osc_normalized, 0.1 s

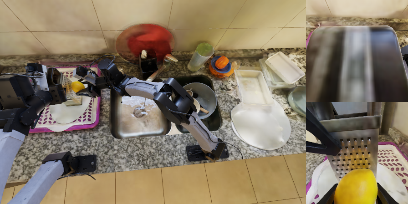R 324 268 111, -8 98 -21, 99 6 -9, 55. L 293 331 171, 71 4 -71, 5 -100 0, 65. Camera 9 -3 707, 35 -9 -93, -9 -99 6

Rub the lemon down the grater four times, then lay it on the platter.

[0.002, 0.000, 0.000, -0.008, -0.009, 0.001, -0.06, 0.000, 0.000, 0.000, 0.000, 0.000, 0.000, -0.29]
